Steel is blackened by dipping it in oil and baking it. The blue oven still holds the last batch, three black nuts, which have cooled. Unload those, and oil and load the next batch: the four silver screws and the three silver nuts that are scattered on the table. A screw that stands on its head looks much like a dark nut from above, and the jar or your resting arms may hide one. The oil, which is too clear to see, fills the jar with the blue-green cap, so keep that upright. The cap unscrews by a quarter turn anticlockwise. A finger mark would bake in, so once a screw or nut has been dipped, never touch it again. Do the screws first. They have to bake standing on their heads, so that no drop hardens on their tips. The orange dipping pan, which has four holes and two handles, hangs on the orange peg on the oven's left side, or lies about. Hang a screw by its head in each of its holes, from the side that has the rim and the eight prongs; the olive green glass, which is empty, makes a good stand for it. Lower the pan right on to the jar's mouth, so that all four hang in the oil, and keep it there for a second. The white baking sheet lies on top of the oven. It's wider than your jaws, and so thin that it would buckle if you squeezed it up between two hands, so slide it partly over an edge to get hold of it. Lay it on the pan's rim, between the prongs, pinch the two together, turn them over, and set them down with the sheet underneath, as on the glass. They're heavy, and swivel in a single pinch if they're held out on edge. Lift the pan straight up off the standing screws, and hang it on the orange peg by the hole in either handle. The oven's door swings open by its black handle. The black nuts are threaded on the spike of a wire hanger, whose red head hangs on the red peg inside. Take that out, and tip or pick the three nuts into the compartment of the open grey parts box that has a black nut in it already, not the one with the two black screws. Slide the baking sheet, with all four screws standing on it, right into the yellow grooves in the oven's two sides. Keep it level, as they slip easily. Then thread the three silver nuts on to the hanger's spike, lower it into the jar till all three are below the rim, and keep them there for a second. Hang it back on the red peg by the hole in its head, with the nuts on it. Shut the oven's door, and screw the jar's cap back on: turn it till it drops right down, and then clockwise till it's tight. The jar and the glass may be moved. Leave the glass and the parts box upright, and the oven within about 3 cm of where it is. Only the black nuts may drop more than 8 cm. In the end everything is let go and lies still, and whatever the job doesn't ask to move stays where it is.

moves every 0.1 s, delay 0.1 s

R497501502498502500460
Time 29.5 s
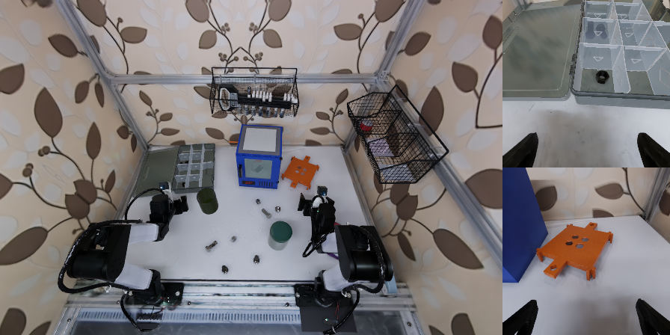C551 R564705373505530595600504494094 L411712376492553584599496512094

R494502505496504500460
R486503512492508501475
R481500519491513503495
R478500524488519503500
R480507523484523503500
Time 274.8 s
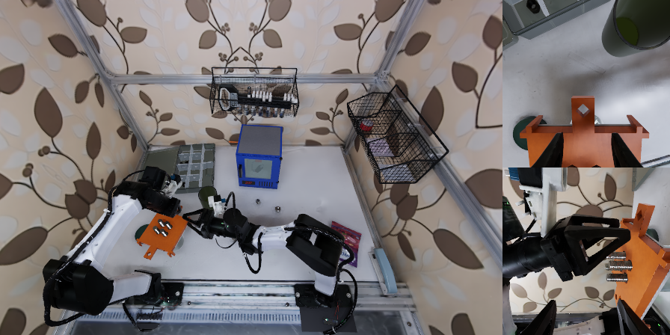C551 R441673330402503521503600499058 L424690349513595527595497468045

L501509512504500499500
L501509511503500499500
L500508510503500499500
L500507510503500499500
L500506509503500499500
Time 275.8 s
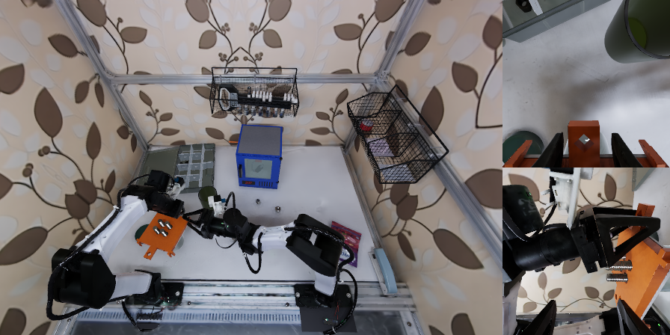C551 R441673330402503521503600499058 L425696352514595529595496468045

L500499504
L500499504
L499499504
L499499503
L499499502
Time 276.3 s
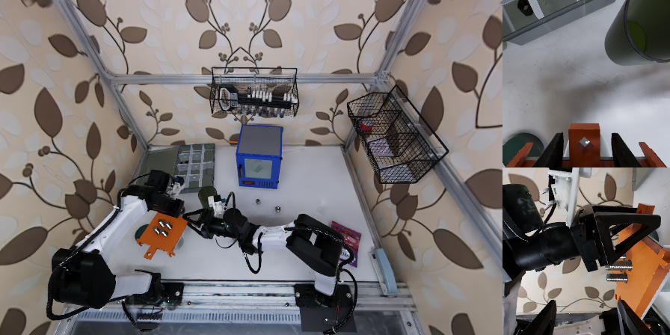C551 R441673330402503521503600499058 L425696353514594530595496468045

hold
hold
hold
L500500500500500500460
L500500500500500500460
L500500500500500500476
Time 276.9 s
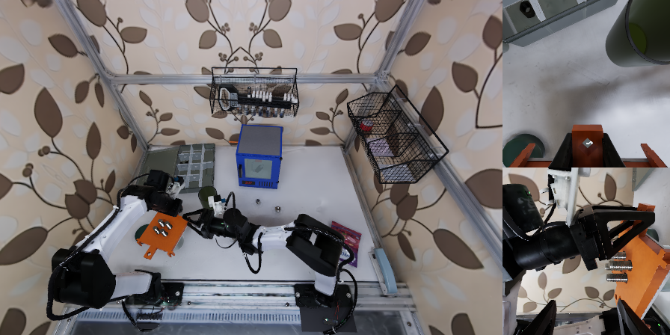C551 R441673330402503521503600499058 L424696353514594531595496468026

L500500500500500500475
L500500500500500500475
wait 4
L500499500
L500498500
L500494500
L500491500
L500487500
L500483500
L500480500
L499479500
L499480500
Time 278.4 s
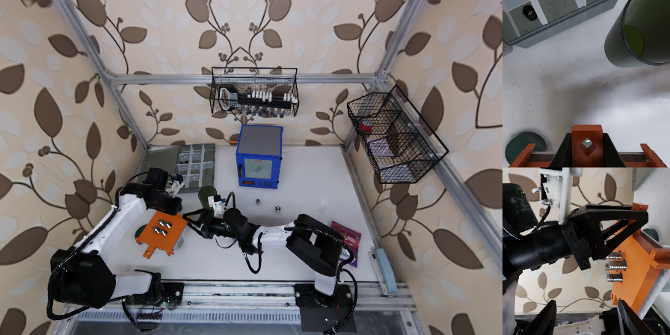C551 R441673330402503521503600499058 L425693353514594531595496468026

L499480500
L500479499
L500477499
L500473499
L499471499
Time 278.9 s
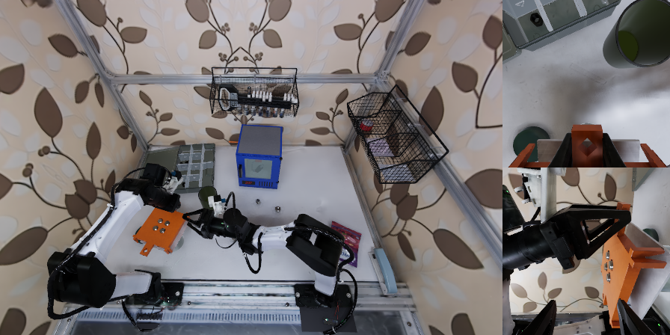C551 R441673330402503521503600499058 L424687354514594531595496468026

L499471499
L499472497
L499477496
L499482495
L499488495
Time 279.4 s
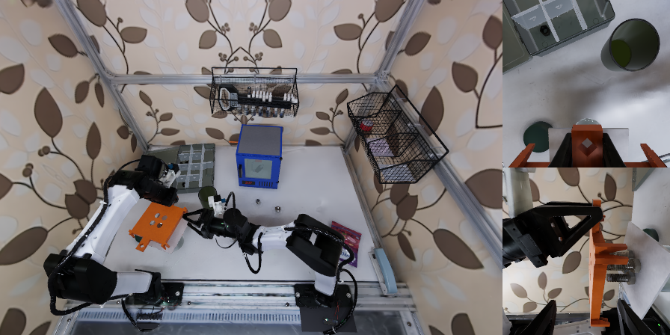C551 R441673330402503521503600499058 L424678355514594532595496468026

L499492496
L499493497
L500492499
L500492500
L500492500
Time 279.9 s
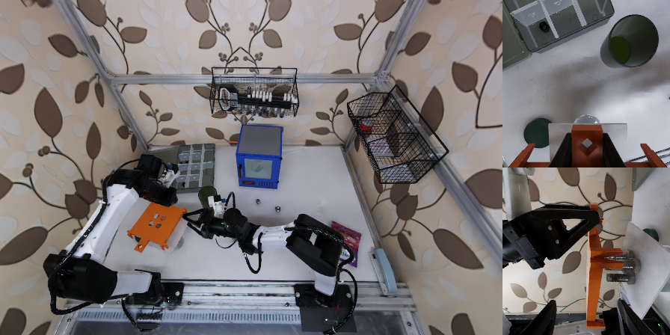C551 R441673330402503521503600499058 L424678354514594530595496468026

L500493500
L500496499
L500498499
hold
hold
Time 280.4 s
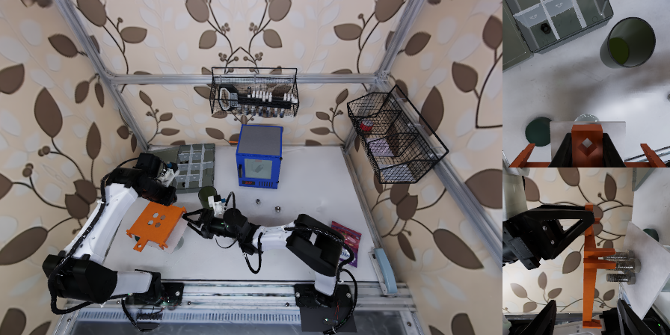C551 R441673330402503521503600499058 L424676353514594530595496468026

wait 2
R497501500
R495500501
R489499502499500501500
R483497503499500502500
R480494505499501503500
R481492505499501504500
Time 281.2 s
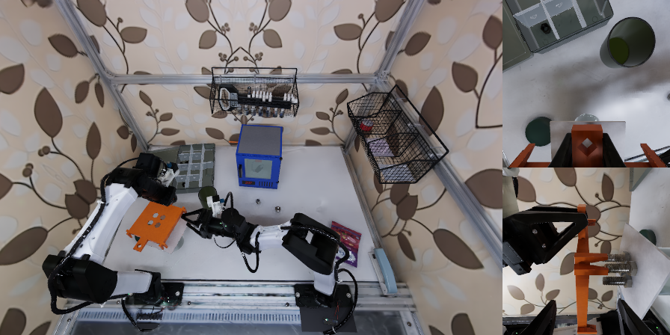C551 R438675331402504521504600499058 L424676353514594530595496468026

R484492503498501503500
R487492501498501503500
R488492500499501503500
R488494501
R487495501
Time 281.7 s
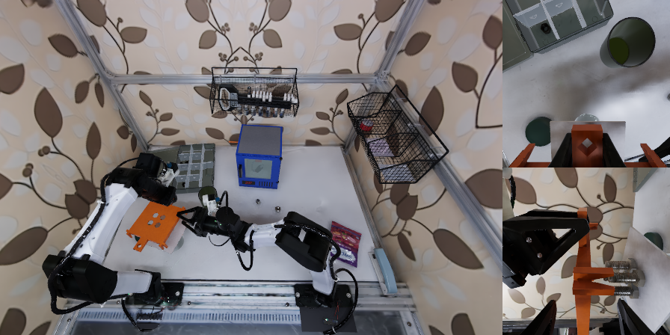C551 R435675332402503521502600498058 L424676353514594530595496468026

R487494501
R489493500
R491493499
R493494499
R494494499
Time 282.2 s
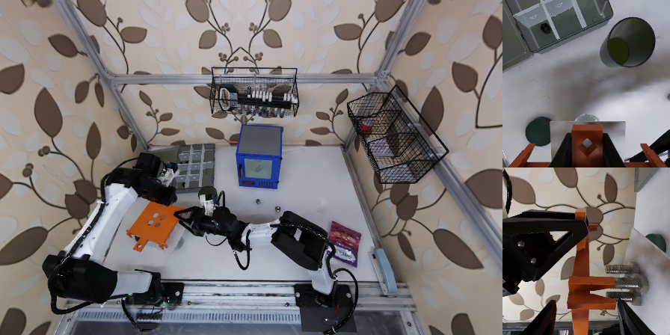C551 R432676333402502521502600498058 L424676353514594530595496468026

R495493499
R495493499
R495493499
R495495499
R497498500
hold
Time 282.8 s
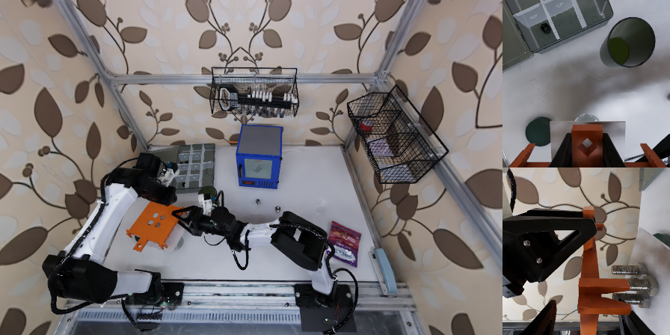C551 R431674333402500522500600498058 L424676353514594530595496468026

R500502500
R500502500
hold
R500502500
hold
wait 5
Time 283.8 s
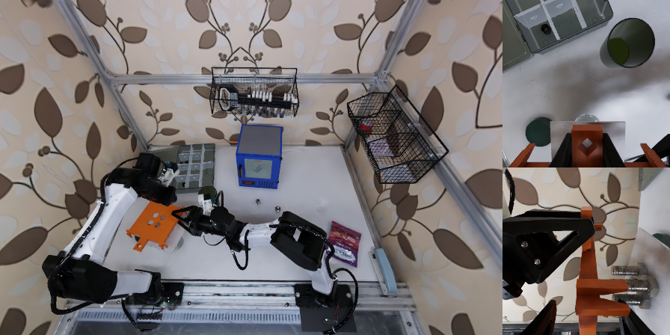C551 R431674333402501522500600498058 L424676354514594531595496468026

hold
R500500500500499500460
R500500500500499500460
R500500500500499500461
R500500500500499500481
R500500499500499500487
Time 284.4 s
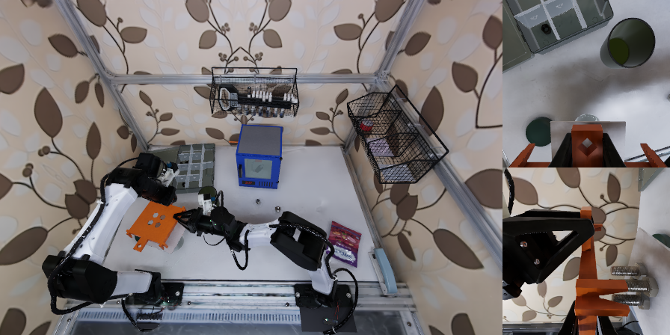C551 R431674333402501522500600498014 L424676354514594531595496468026

R500500499499499500487
R500500499499499500487
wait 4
L500500500500500500520
L500500500500500500520
L500500500500500500518
R501493501
R501487502503502504490
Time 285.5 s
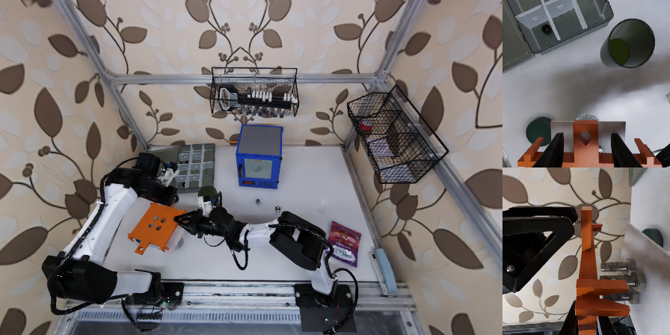C551 R430678332402506520504600494014 L424676354514594531595496468044

R501486503503502504490
R501487503503502504490 L500500500
R502487503503502504490 L500500499
R501487502503502504490 L499494497
R501489502503502503490 L498489495
R501492502502502502490 L499479494501500500500
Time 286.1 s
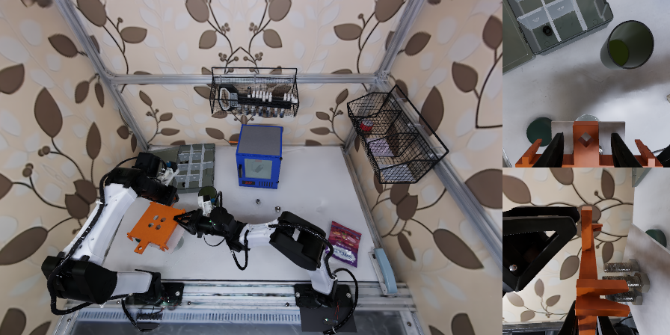C551 R430676332402503521502600496014 L424674354514594532595497468044

R501494502 L499473493502500499500
R501493501 L502467497506499498500
R501491500 L505463501509499497500
R501491499 L505472501508499497500
R503486498 L507472506510499496500
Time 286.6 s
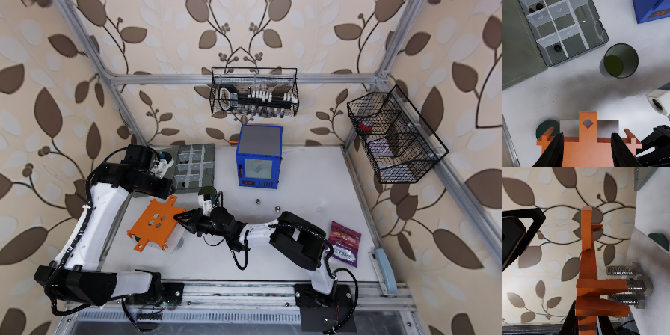C551 R430675333403502522501600497014 L424660356516588544595498469044

R505482498 L511470510512499495500
R506481498 L512469513513499495500
R512482496 L513462517517499494500
R518486495 L512460520519499494500
R519492494499499497490 L511461520518499494500
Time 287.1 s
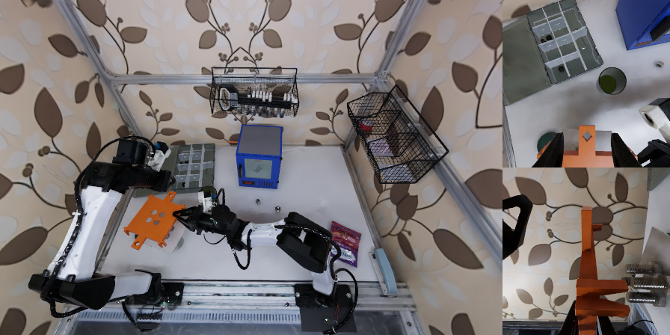C551 R432667332403498522497600499014 L427650359519581555595498470044

R522497496499500495490 L512459522520498494500
R521502500500501493490 L512456523521498494500
R520506501500501492490 L512458522520498494500
R515504507503504491490 L510454523521498494500
R510502513505507490490 L510451524522497494500
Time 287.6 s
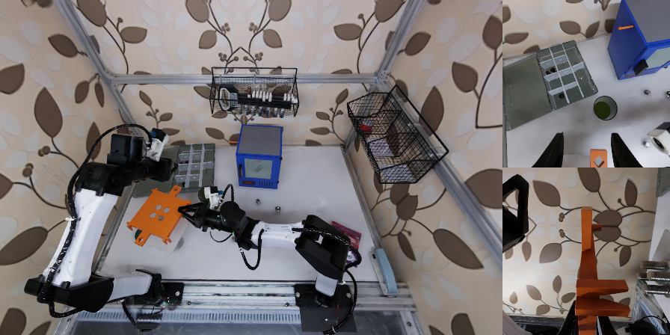C551 R439659332403496524496600502014 L432637365524567570595498469044

R507504516505508490490 L510454523521497494500
R504500525508512488490 L510452524522497494500
R503492532512515488490 L510452526523497494500
R503492526510513491490 L508461521519497495500
R504497529511514489490 L506467519516498496500
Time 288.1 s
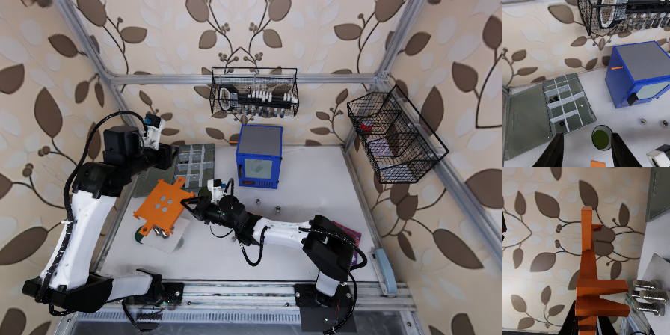C551 R441656339407500536505599513014 L436623370527548583595498470044

R505506531511515486490 L505473517513498497500
R506510537513518484490 L503479514510498497500
R506514540514519483490 L503484512508498498500
R506523541514520480490 L502488509506499498500
R506530541513520478490 L502490508505499499500
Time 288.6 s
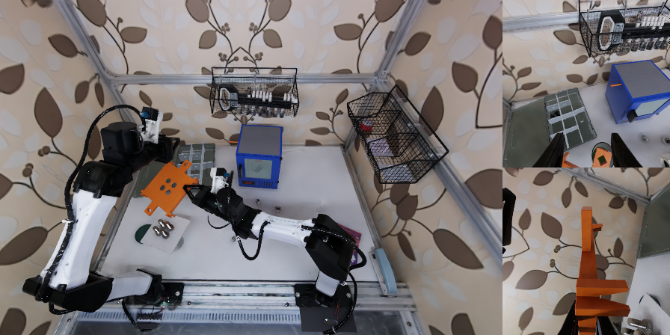C551 R443651350415500553519594529014 L437617373527539588596499471044

R508532540512519477490 L502491508504499499500
R509529539512519477490 L502492507504499499500
R511525538511519476490 L502493506504499499500
R512523537511519476490 L501495504
R513524535510519475490 L500498502
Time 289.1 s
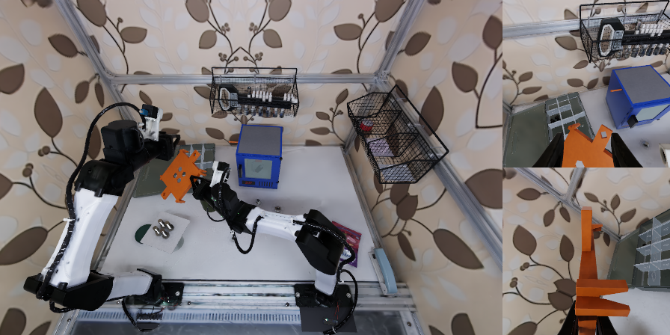C551 R445655363431505572545581538014 L437615375527536589596499472044

R515526534509519475490
R516528533508518473490 L500503501
R517529532507518473490 L500504500
R518527531506518472490 L500504500
R518527529505518472490 L500504500
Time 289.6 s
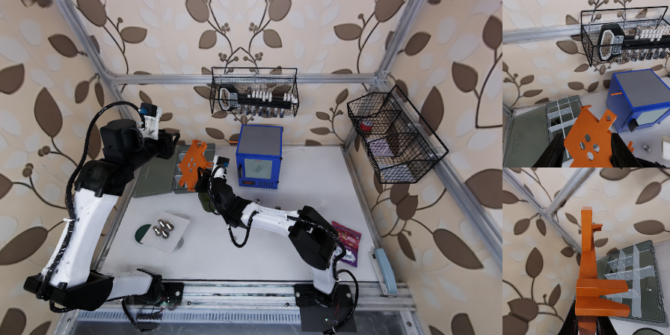C551 R450657374449508586571561536014 L437614375527534590596499472044

R519527527504518472490 L500504500
R520527526504518471490 L500504500
R521532525503518470490 L500504500
R522535524502518470490 L500504500
R522542522500518470490 L500502500
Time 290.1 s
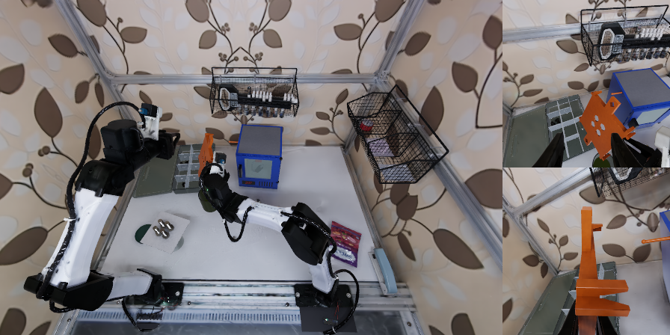C551 R458661384473509596592533522014 L437614375527535590596499472044

R523547521499518470490
R522547521499516472490
R521546521499515475490
R517539523499512482490
R513533525499509487490
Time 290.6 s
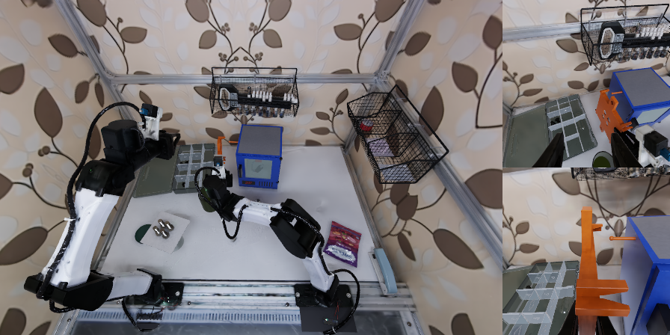C551 R465673391493512599600506507014 L437614375527535590596499472044

R509527526499505492490
R506524525498503494490
R503522519498501496490
R500523516497500496490
R498524513496499496490
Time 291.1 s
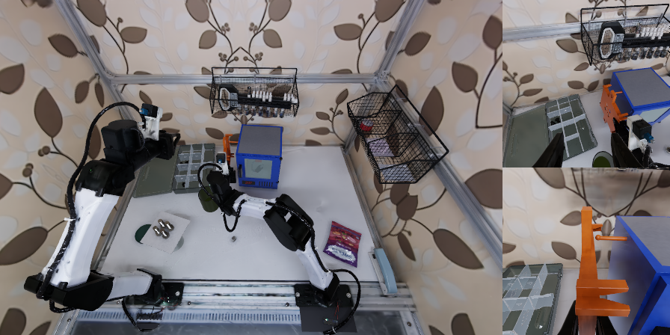C551 R469677400501510599600500499014 L437614375527535590596499472044

R496525513496498496490
R496525512496498496490
R497525511496498496490
R497525511496498497490
R497525511496498497490
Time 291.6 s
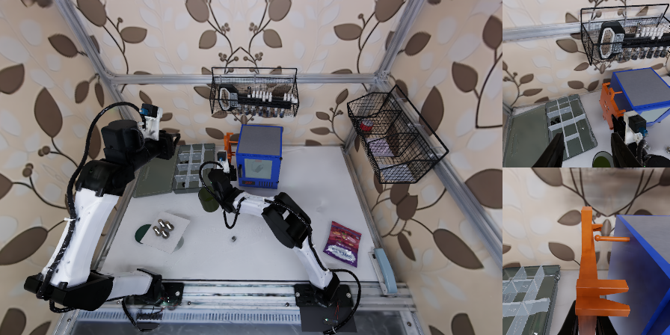C551 R469679404502510600600499498014 L437615375527535590596499472044

R497524511496498497490
R496523508496498497490
R496522505496498497490
R495521503496498497490
R496521503496498497490
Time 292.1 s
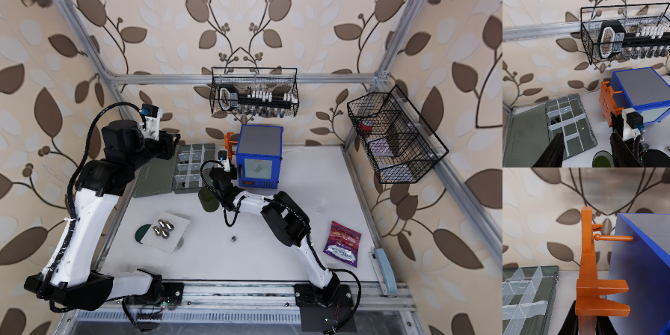C551 R470680406502510600600500498014 L437615375527535590596499472044

R496521503496498497490
R495521503495498497490
R497519502496498497490
R498514501496499497490
R501508501497500498490
R501504500
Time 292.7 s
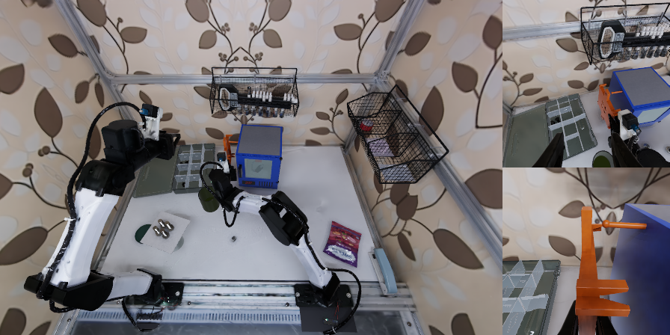C551 R468685406500513599600497501014 L437615375527535590596499472044

R501502500
hold
hold
hold
hold
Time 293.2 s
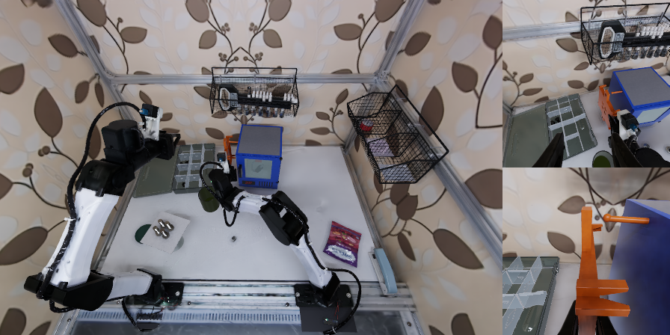C551 R469685406500514599600496500014 L437615375527535590596499472044

hold
R501499500501500501490
hold
R502498500502500502490
R504497500504500503490
R504497500503500503490
R504500499502500502490
R503503498
R503504498
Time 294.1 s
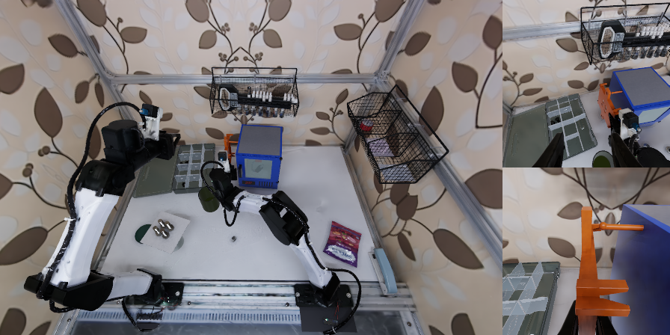C551 R469684407500511599600499500014 L437615375527535590596499472044

R502504498
R503505498
R502503498
hold
R500497500
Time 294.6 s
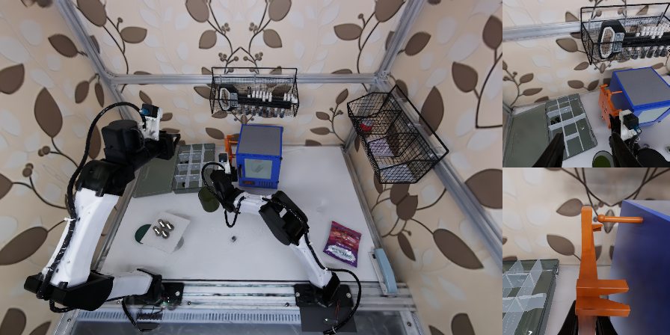C551 R470686406500512599600499500014 L437615375527535590596499472044

R500496500
R500497500
R500498500
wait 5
R501498499
R502498499501501500490
R503497500501502500490
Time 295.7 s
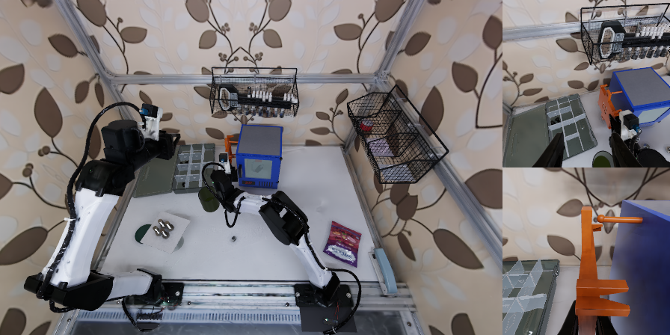C551 R470686406500512599600499500014 L437615375527535590596499472044

R505495500501503500490
R507495500501505500490
R509495500501506500490
R512495500501508500490
R514495500502509500490
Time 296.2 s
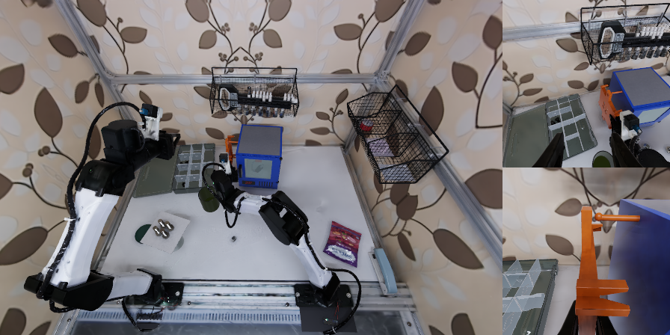C551 R470686406501512599600499499014 L437615375527535590596499472044

R512495500501508500490
R513496499502508500490
R515497499502510500490
R515497499502510500490
R515497499501510501490
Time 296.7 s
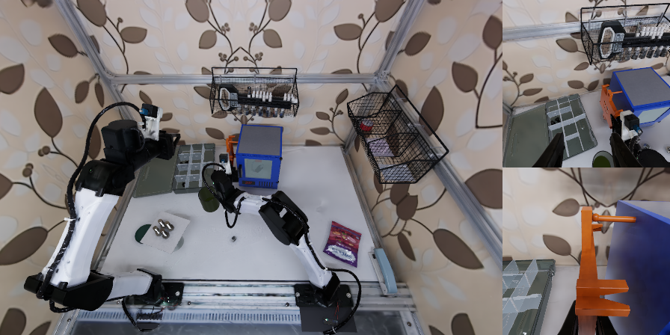C551 R471686406503511599600497498014 L437615375527535590596499472044

R514497499502510501490
R514497499502509502490
R514497499502509502490
R514497499501509502490
R514498500501509502490
R514498500501509502490
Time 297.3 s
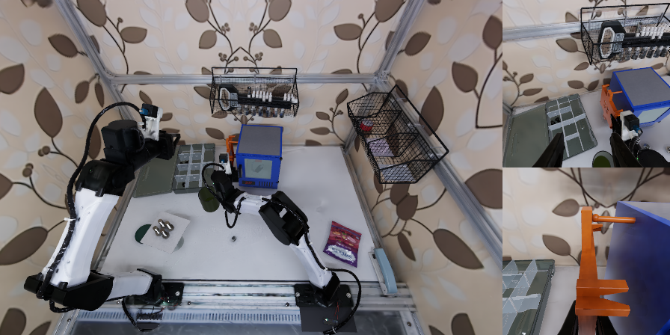C551 R471686406503511599600497497014 L437615375527535590596499472044

R514498500501509502490
R514498501501509501490
R514498502501508501490
R514498503501507501490
R514498503501507501490
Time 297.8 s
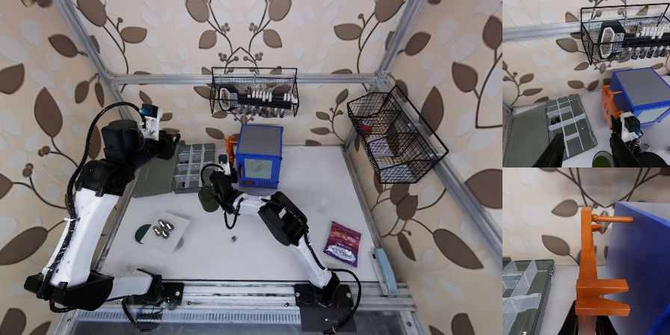C551 R471685405505510599600497496014 L437615375527535590596499472044

R513499504501507501490
R513499504501506501490
R513499504501506501490
R512499504501506501490
R511499504500505501490
R508499504500503501490
R506499504500502501490
R503499504500500502490
R500499504500498502490
R497499504500496502490
R494498504499495502490
R491498504499493502490
R489498504499491502490
R489498504499491502490
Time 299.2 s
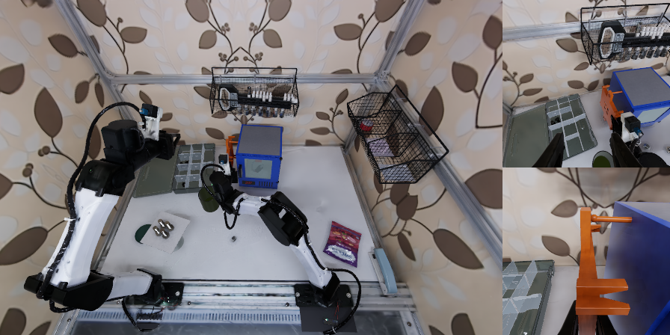C551 R471685405505510599600498496014 L437615375527535590596499472044

R489498504499491501490
R490498504499492500490
R490498504499492500490
R490499504499492500490
R490498504499492500490
R490498504499492500490
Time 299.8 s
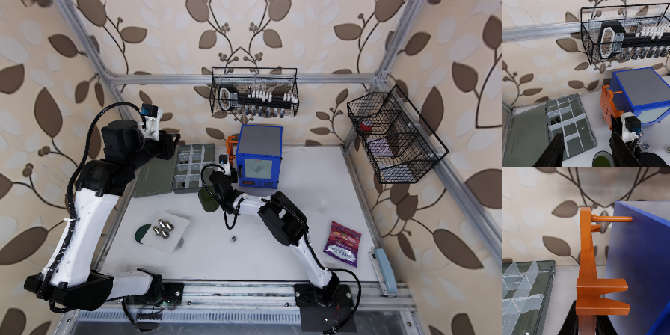C551 R471685405504510599600499496014 L437615375527535590596499472044

R490498504499492500490
R490498502499493499490
R489499500499494499490
R489500498499494498490
R490501497499495498490
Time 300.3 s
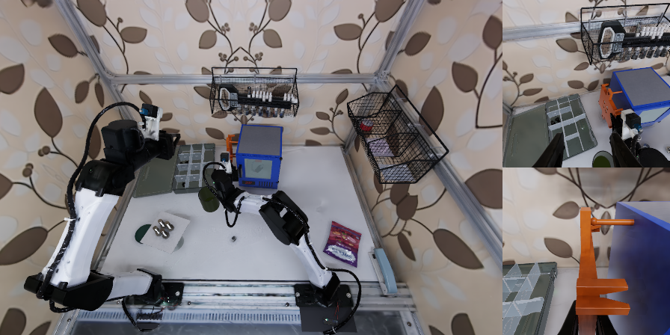C551 R471685407502511599600501498014 L437615375527535590596499472044

R490501496499495498490
R490500496500496498490
R491498496500496499490
R491497496501497500490
R492497496501497500490
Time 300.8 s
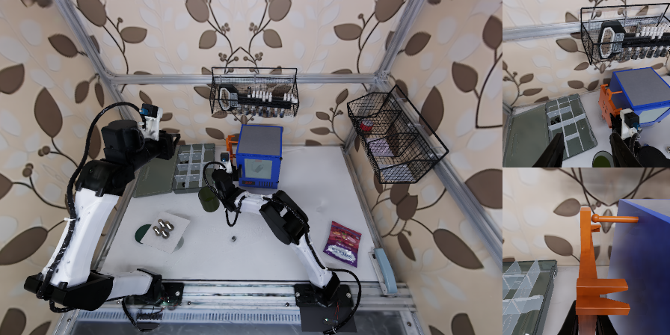C551 R471686407500512599600500500014 L437615375527535590596499472044

R494497497
R496497498
R497497498
R498497498
R498497498
